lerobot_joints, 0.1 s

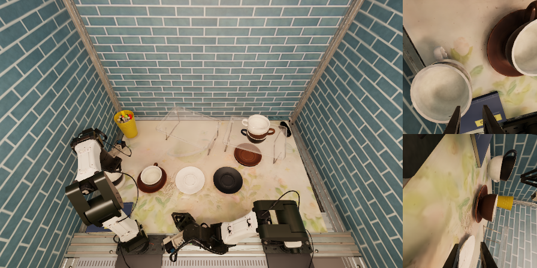R joints 90 112 49 33 35 -73, 95 165 74, 57 72 -40, 25 32 91, 27. L joints 30 95 83 -74 7 50, 279 443 153, 12 -7 -99, -34 -94 3, 25. Camera -132 57 892, 65 -1 -76, -1 -100 0
{"right_j1.pos": 90.3, "right_j2.pos": 112.2, "right_j3.pos": 49.1, "right_j4.pos": 33.5, "right_j5.pos": 34.7, "right_j6.pos": -72.5, "right_grip.pos": 29, "left_j1.pos": 29.8, "left_j2.pos": 95.3, "left_j3.pos": 82.7, "left_j4.pos": -74.0, "left_j5.pos": 6.8, "left_j6.pos": 49.7, "left_grip.pos": 26}

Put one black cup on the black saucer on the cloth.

{"right_j1.pos": 90.3, "right_j2.pos": 112.2, "right_j3.pos": 49.1, "right_j4.pos": 33.5, "right_j5.pos": 34.7, "right_j6.pos": -72.5, "right_grip.pos": 29, "left_j1.pos": 30.9, "left_j2.pos": 97.2, "left_j3.pos": 83.1, "left_j4.pos": -75.1, "left_j5.pos": 5.9, "left_j6.pos": 51.3, "left_grip.pos": 27}
